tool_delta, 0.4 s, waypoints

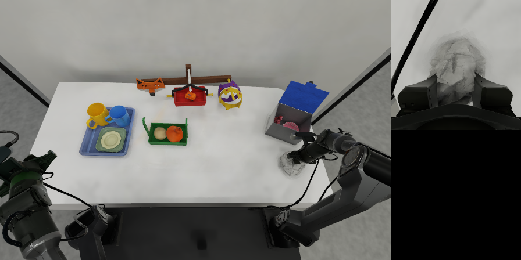R 459 792 257, 0 100 0, -100 0 -1, 39. L -464 527 166, -63 53 57, -68 -1 -74, 21. Camera 859, 2 89 46, 100 -2 0

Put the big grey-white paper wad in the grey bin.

R498499477500500500496 L500500500500500500499
